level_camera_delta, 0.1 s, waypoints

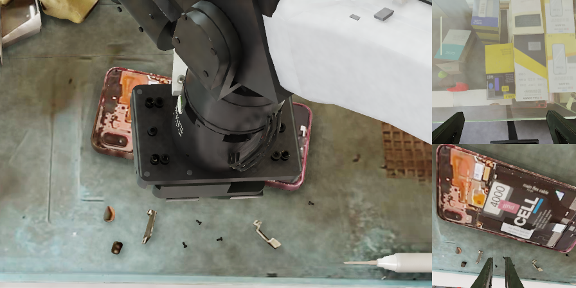R 71 664 303, -4 100 4, 99 4 12, 16. L -369 395 247, -2 88 47, 100 -1 5, 92. Camera 700, 12 89 45, 99 -13 0

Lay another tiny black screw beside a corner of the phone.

R504508489498500497501 L500500500
